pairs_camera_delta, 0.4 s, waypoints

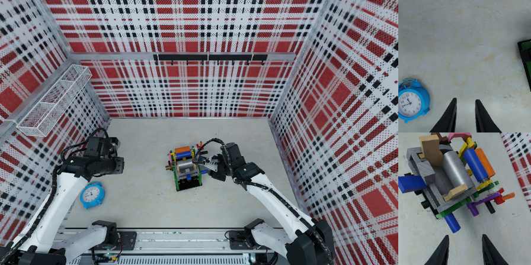R 50 154 786, -52 9 85, 28 -92 27, 40. L -353 145 761, 1 17 98, 100 0 -1, 22. Camera 879, 0 -65 -76

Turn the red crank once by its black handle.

R: position x=-5 y=-15 z=+7 rotation rx=-23.0 ry=-0.6 rz=+21.2 grip=+1 | L: position x=+0 y=+0 z=+0 rotation rx=+0.0 ry=+0.0 rz=+0.1 grip=-1
